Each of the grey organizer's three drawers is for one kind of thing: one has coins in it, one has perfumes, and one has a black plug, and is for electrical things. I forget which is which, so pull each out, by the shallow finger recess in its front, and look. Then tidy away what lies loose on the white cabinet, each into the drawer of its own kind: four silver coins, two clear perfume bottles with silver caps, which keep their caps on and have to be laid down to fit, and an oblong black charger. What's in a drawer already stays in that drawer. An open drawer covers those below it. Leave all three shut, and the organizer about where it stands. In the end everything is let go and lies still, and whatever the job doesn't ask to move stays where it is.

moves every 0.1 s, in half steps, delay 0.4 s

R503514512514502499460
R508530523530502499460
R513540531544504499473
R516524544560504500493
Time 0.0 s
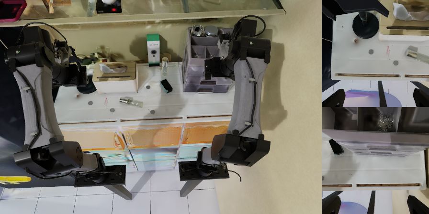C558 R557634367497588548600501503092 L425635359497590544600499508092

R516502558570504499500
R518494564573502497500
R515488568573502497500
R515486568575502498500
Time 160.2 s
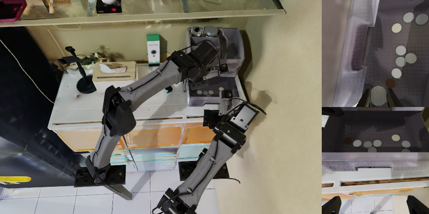C558 R561665344502562578600499498091 L552657378539580546514544411022

L554536522509514493500
L556536524509514491500
L552526521509512491500
L544520519509510491500
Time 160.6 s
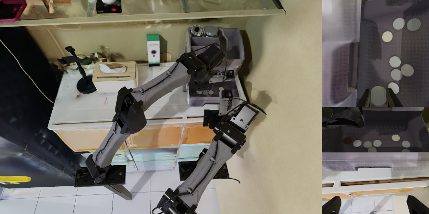C558 R561665344502562578600499498091 L557662379540581542504545411022

L538516518509508491500
L536518518507506491500
L534526518507506491500
L533534515505506492500
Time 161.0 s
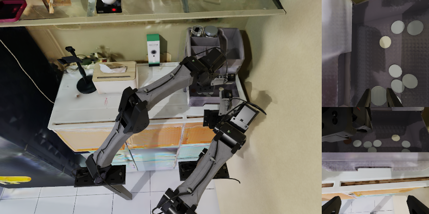C558 R561665344502562578600499498091 L560667380541581542501545411022

L529536513505506494500
L529520513505504492500
L529516513505504492500
L527514513505504494514
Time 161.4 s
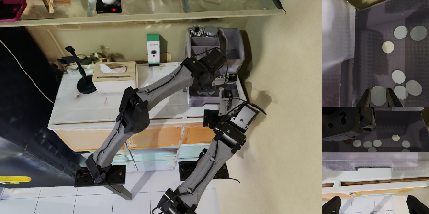C558 R561665344502562578600499498091 L562668381542580543501547412022

L525516511505504494509
L525516511505504494500
L525514511505504494500
L523514510505504494500
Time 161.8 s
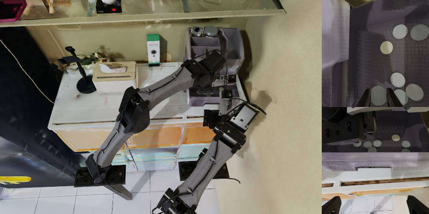C558 R561665344502562578600499498091 L562669381543579543501547412027

L523516510503504494500
L523516510502504496500
L521516510502504496500
L521514510502504496500
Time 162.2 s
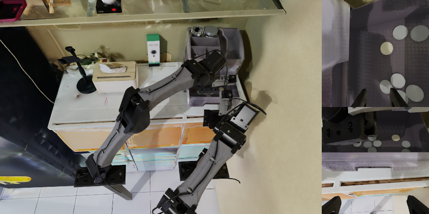C558 R561665344502562578600499498091 L563669381543579543502547412031

L521512510505504494500
L521510510505504494500
L521512510505504494500
L521512510505504494500
L521510510505504494500
L521510510505504494500
L521508510505504494500
L521508510505504494500
L521508510505504494500
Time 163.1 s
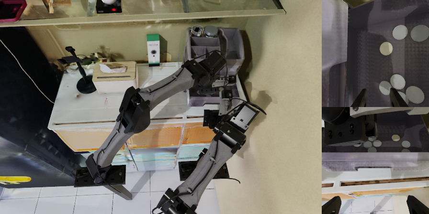C558 R561665344502562578600499498091 L563670381543579543501547412031

L521508510505504494500
L521508510505504494500
L519510508502504496500
L516512506
L510508503
L508496503
L508488503
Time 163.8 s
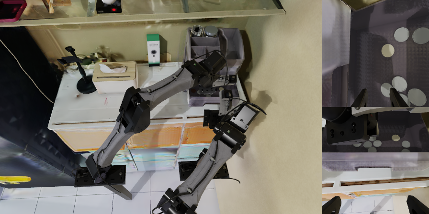C558 R561665344502562578600499498091 L564670382545578544502548412031

L508486503
L508486503
L508486503
L508486503
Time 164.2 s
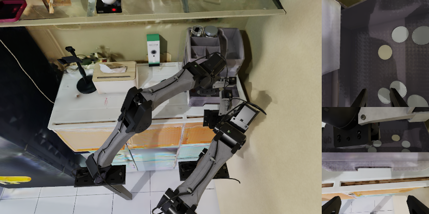C558 R561665344502562578600499498091 L565673382544579543500547412031

L508486503
L506490503
L504496502
hold
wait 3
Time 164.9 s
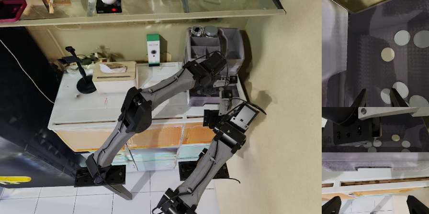C558 R561665344502562578600499498091 L565671382545578543501548412031

L489474493
L480446484498498502500
L480448484
L456444477494492503500
L431462469487484509500
L406456460481478510500
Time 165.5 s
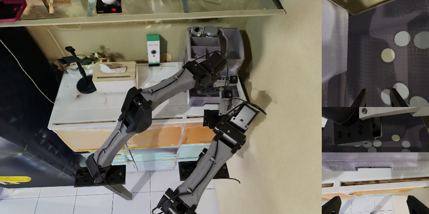C558 R561665344502562578600499498091 L566670382546578543501548413031

L415442467485478507500
L406430472490472501500
L396440473490466499500
L380452472486460501500
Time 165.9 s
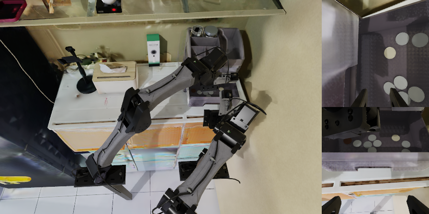C558 R561665344502562578600499498091 L562666380543580542502545411031

L401456484490466499500
L399458490492462497540
L389468487492458499540
L373472481492454499540
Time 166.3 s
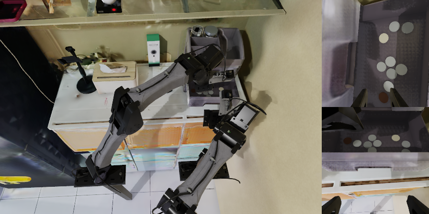C558 R561665344502562578600499498091 L553659374541582540510540409031

L397464489496462498522
L397462489498462496511
L393470487496460496500
L377482479494456497500
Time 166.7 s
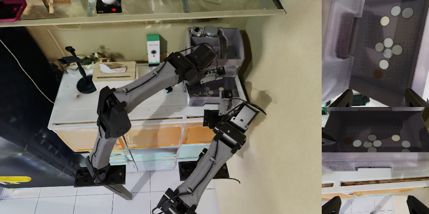C558 R561665344502562578600499498091 L542656371536584541523535409081

L397478487498460498500
L397476485498460496500
L391482483498458496500
L376492475494454497500
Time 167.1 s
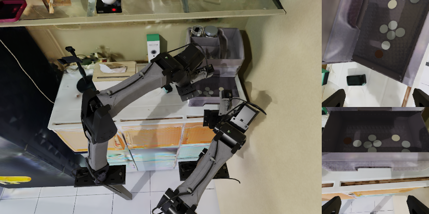C558 R561665344502562578600499498091 L530654368532585543536531412091

L397486485498462498500
R501504514 L397484483498460498500
R499504528502500500500 L390492477496458498500
R502508542 L374500471494454499500
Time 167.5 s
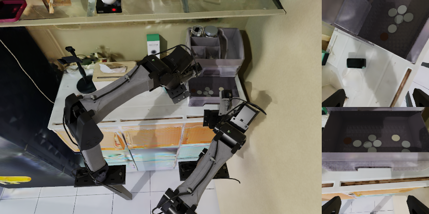C558 R561665344502562578600499498091 L519652365528585545550527418091

R507514549504504500500 L367496468494450499500
R513520550502508502500 L367492468494450499500
R515518548504508500500 L369498466492450499500
R515512548508508499500 L367502464492450501500
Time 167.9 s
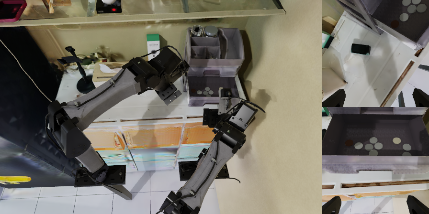C558 R560664347500561580600499501091 L508650362525584547562523425091

R513512546510508499500 L367506462492450501500
R510510543510506499500 L369506462492452501500
R509508549514506499500 L369506460490452501500
R508506555516506500500 L370508458490452501500
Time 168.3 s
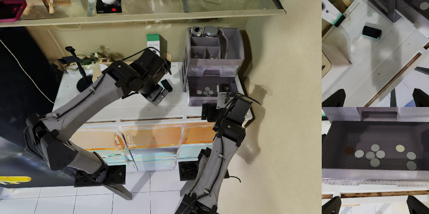C558 R560665353499559581600500501091 L494648359520584550577518439091

R508508557518504500500 L372510453488454501500
R508508561518504500500 L375514449488454501500
R508508563520504500500 L379514445486456501500
R506504563520504498500 L385518442486458499500
